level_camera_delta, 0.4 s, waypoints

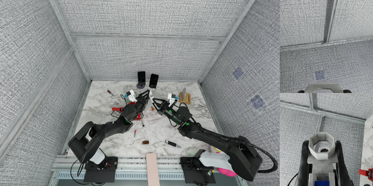R 105 600 401, -76 -6 65, 10 98 20, 58. L 66 580 453, 56 -22 80, -8 -97 -21, 41. Camera 882, 2 79 62, 100 -2 0

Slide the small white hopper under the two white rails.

R496489501503500502500 L500500500500500500459
